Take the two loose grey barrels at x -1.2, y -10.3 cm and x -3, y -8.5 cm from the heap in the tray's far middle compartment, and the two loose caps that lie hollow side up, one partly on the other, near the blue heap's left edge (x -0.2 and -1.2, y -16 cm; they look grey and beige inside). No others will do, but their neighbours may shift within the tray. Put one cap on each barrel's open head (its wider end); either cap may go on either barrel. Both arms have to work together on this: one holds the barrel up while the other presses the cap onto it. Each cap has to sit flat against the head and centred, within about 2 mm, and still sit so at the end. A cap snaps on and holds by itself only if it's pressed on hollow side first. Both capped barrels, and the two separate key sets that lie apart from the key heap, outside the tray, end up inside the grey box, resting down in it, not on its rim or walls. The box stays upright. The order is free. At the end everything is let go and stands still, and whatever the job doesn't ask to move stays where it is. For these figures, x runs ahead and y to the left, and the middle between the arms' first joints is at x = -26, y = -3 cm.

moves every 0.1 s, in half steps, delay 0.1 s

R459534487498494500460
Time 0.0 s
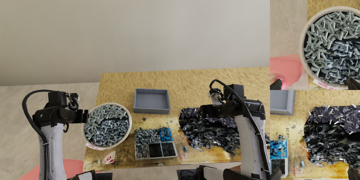C549 R599650339500589546600499502092 L422648334498588548600501503092

R416566475496488500460
R386586462496486500460
R386584458498492498477
R392586457498496498489
R396590461498500498500
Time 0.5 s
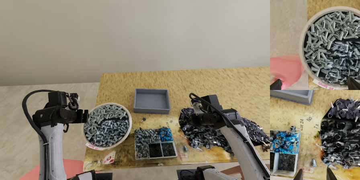C549 R573670332492591541598500521031 L422648334498588548600501503092

R398590463498502498500
R398588463498502498500
R399588465498502498500
R399592469498502496500
R440564481498506496500
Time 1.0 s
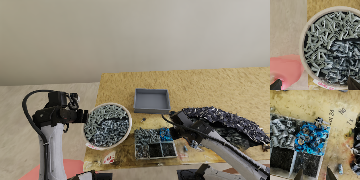C549 R550687324488592537595500530031 L422648334498588548600501503092

R481532492500510496500
R502502504506512499500
R503498506506506499500
R502498504504504500500
R502500504
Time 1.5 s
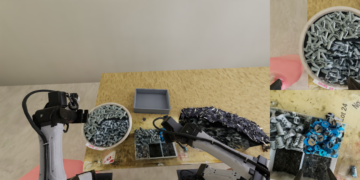C549 R547691323491593536596499527031 L422648334498588548600501503092

hold
hold
hold
hold
hold
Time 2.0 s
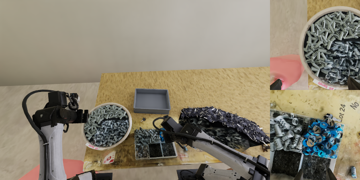C549 R548691323492592537597498526031 L422648334498588548600501503092

R487514531482530498495
R471530565463562495495
R468550567466562497500
R478562550478548504500
R488536521491528509500
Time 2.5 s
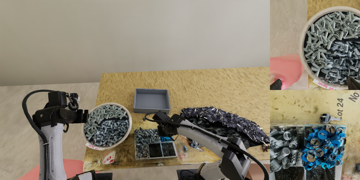C549 R544700331506597522600493502026 L422648334498588548600501503092

R491514513495516508500
R496504504497508506500
R496504504496506504500
R498504504494504503500
R498504502494504503500
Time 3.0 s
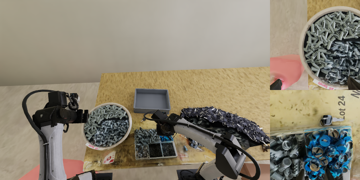C549 R543702332505597522600496496026 L422648334498588548600501503092

R498502502
R496498502
R496496504
R498496504
hold
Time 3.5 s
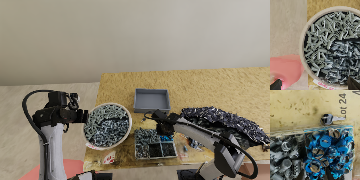C549 R543702332504598520600497495026 L422648334498588548600501503092

hold
hold
R500506502502500474500
R501512506504502448500
R501518510508502455500
R503516514514502475500
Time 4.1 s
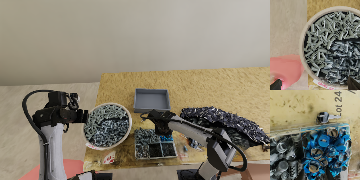C549 R543705332522596517598479496026 L422648334498588548600501503092

R511506513513502489500
R511508507509500491500
R510510503507500493500
R508510501505498494500
R510510497503498494500
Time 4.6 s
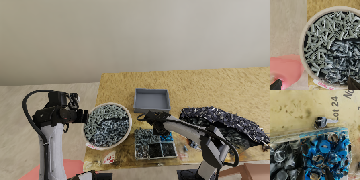C549 R543705334524595520597477494026 L422648334498588548600501503092

R512510495503498492500
R512510495503498492500
R512510495503498494500
R506506496
R504502498
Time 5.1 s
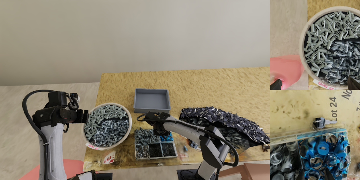C549 R544706334526594522597475494026 L422648334498588548600501503092

R504502498
R504502498
R504502498
R504502498
R502502498
